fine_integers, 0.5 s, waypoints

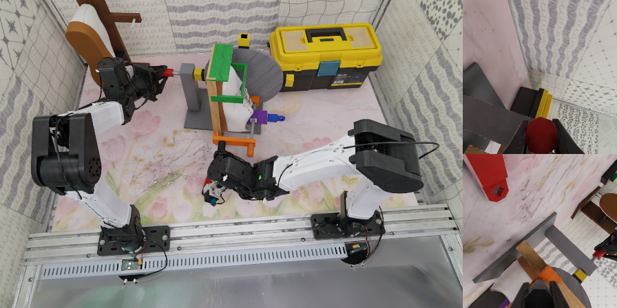R 200 44 106, 78 35 -52, 13 73 67, 23. L 467 204 186, 78 -56 -29, 32 -5 95, 26. Camera -192 26 833, 48 -2 -88, -7 -100 -2
19954,4447,10621,5395,21581,7641,2266,46668,20393,18585,16306,9893,5518,2606

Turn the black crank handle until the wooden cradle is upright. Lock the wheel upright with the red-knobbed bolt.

18658,-1244,9656,5361,21615,7904,0,46668,20392,18585,16306,9892,5518,0
